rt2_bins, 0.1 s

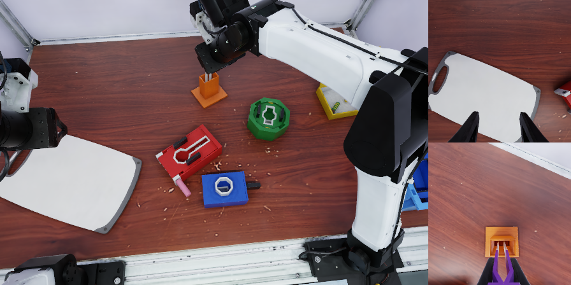R 472 -23 151, 51 27 -81, 47 -88 1, 15. L 273 307 197, 47 -1 -88, 0 -100 1, 47. Camera 10 11 617, 44 -5 -90, -9 -100 0

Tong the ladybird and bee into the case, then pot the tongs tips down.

0 129 129 122 126 131 128 255 128 128 128 128 128 128 128
